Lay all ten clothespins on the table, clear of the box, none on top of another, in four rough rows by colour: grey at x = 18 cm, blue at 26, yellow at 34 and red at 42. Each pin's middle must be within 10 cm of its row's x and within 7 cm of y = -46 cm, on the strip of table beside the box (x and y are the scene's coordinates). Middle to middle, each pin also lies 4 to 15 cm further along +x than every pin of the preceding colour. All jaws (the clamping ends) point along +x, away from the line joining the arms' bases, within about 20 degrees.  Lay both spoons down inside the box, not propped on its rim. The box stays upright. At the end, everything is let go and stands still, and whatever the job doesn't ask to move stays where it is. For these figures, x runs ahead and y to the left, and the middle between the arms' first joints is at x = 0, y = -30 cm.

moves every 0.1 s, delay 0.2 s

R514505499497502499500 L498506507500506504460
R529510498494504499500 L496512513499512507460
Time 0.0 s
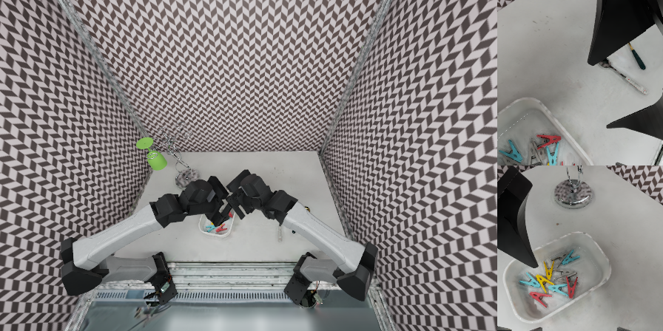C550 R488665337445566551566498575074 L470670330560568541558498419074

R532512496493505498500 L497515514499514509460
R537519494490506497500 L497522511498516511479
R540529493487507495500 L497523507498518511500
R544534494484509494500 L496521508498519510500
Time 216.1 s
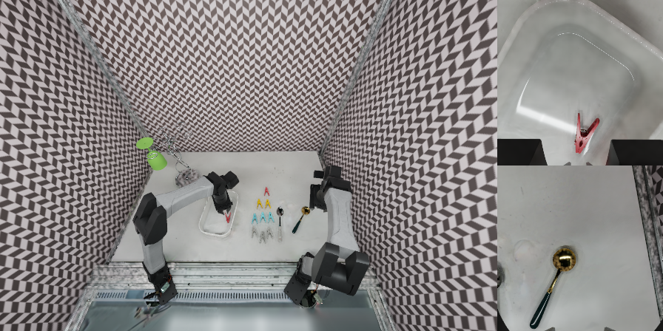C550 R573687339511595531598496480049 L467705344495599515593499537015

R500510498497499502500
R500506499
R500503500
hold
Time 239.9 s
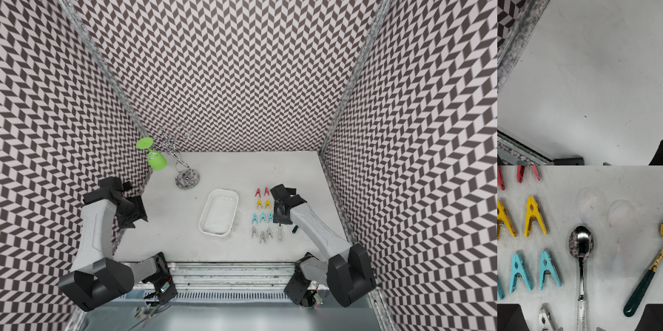C550 R533704332504595532599500487033 L381683323487596523586500551049

L499493502504501502500
L500495501503501501500
L499496501
L499498501
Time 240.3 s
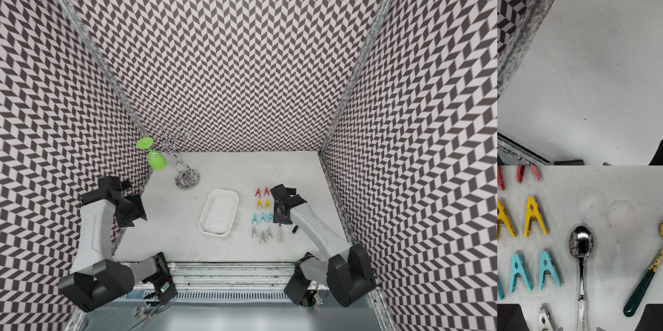C550 R533704332504595532599500487033 L380681323486596526586500550049

hold
hold
hold
R500509499499499501500
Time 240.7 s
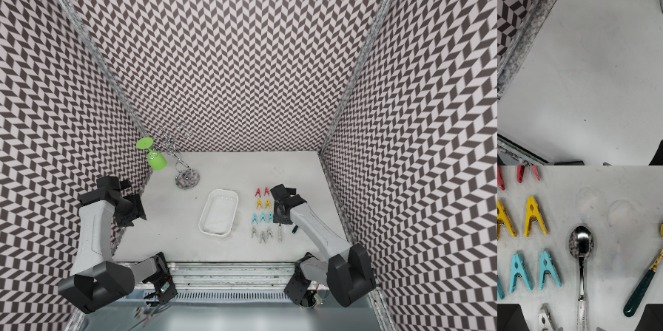C550 R533704332504595532599500487033 L380681323485595527587499550049

R501518498499498502500
R502525496498498502500
R504525495497497501500
R504516496
R505513497
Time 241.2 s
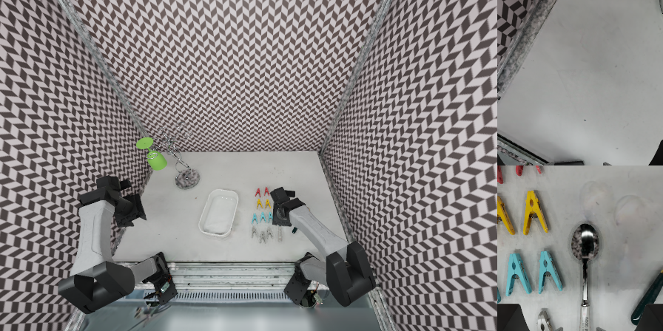C550 R532710331502595532599502488033 L380681323485595527587499550049

R504512500
R504511500
R505510499499499499500
R504509500
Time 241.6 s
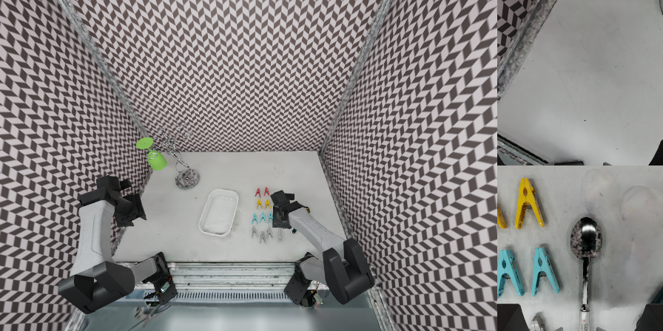C550 R533715331501595531599503490033 L380681324485595527587499550049

R504509500
R504507499
R505506500500500498500
R504507501
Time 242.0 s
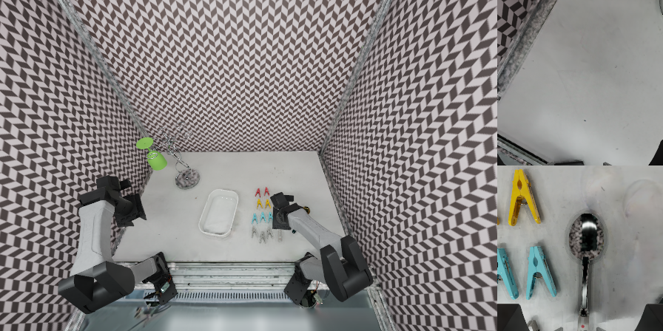C550 R533719330501595531600502491033 L380681324485595527587499550049

R505506501
R505504500
R505501501
R504500502
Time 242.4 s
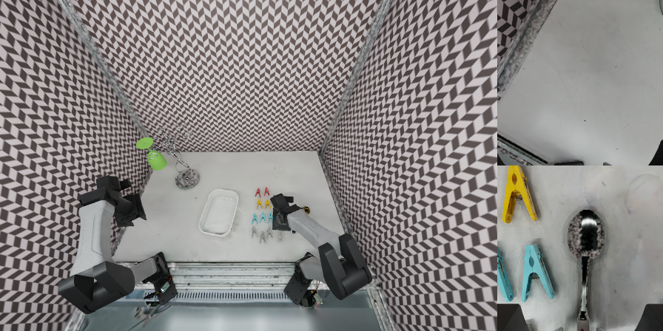C550 R533721330501595531600502491033 L380681324485595527587499550049

R505500502
R505500502
R504500502
R504500502
R503500501
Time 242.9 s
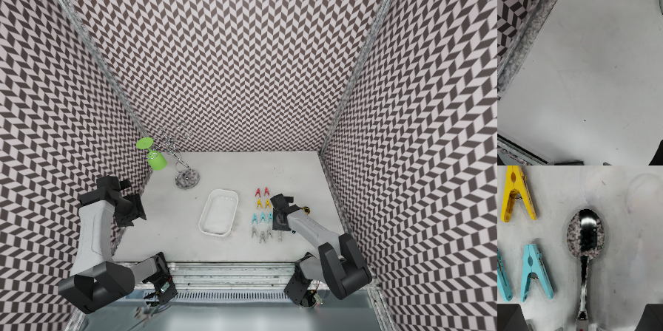C550 R533721330501595531600502491033 L380681324485595527587499550049

hold
hold
hold
R500500500501500500468
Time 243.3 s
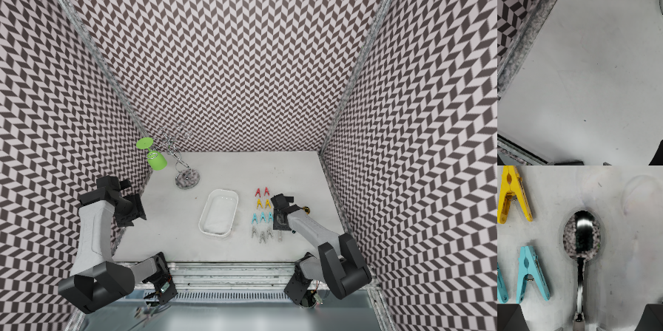C550 R534721330502595531600500491033 L380681324485595527587499550049

R500500500501500500468
R500500500501500500483
R499499500500500500490
R499499500500500500490
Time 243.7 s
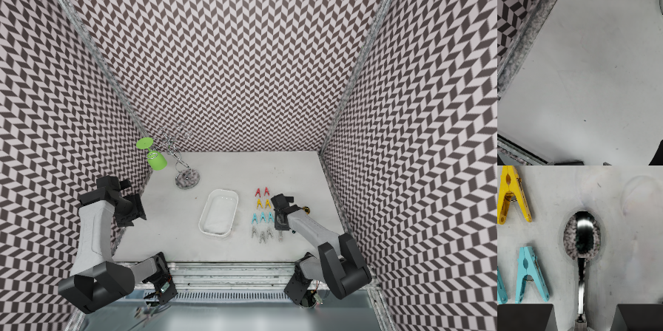C550 R534721330502595531600500491011 L380681324485595527587499550049

R499499500501500500490
R499488502506500502490
R498476503510500504490
R497462505516500507490
R498456504518500508490
R499457501518500508490
